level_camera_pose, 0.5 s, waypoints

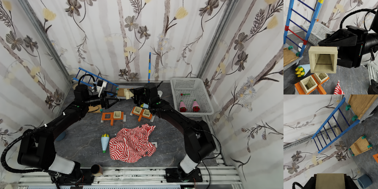R -64 640 536, -71 34 62, 5 90 -44, 35. L -158 622 489, 94 14 30, 34 -46 -82, 94. Camera 891, 0 77 63, 100 0 0
R484660384429534562505590456035 L460656372594514530534454418094

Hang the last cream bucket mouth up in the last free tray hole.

R484657384429530563502591459023 L461653374593512534536460416095
